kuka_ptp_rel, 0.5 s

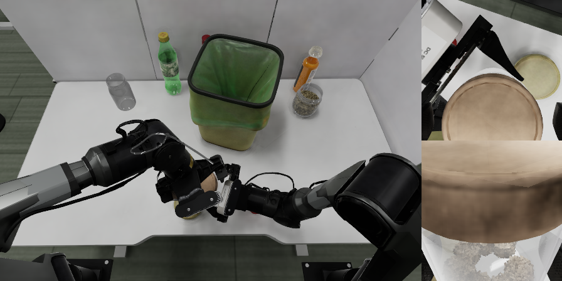R joints 44 112 -25 -25 -63 -18, 226 21 100, 36 88 -31, 91 -26 31, 83. L joints -51 90 -67 -6 58 112, 196 31 176, 4 -24 -97, -33 91 -24, 99. Camera 0 -3 722, 50 2 -86, 1 -100 -1

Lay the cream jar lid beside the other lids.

R: GRIP(42.2)
L: PTP_REL {A1 -0.13, A2 0.00, A3 0.05, A4 0.04, A5 -0.07, A6 -0.16}
L: GRIP(99.4)
